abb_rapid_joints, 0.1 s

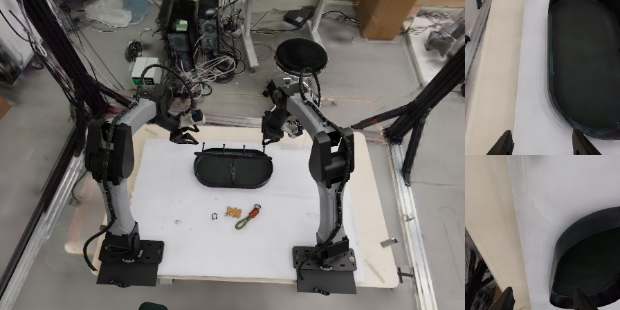R joints 19 127 112 -71 -16 109, 408 -117 88, -2 28 -96, -100 -2 2, 52. L joints -8 118 89 -53 44 76, 397 137 91, 1 -70 -71, -100 -3 1, 52. Camera -159 -2 933, 50 0 -87, 3 -100 2
T_ROB_R: MoveAbsJ [19.2,126.9,112.4,-71.1,-16.0,108.8], vmax, fine, tool0;
T_ROB_R: g_MoveTo 52.4;
T_ROB_L: MoveAbsJ [-8.1,117.6,89.2,-52.6,43.7,76.2], vmax, fine, tool0;
T_ROB_L: g_MoveTo 52.0;

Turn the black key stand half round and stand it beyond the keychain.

Stop;
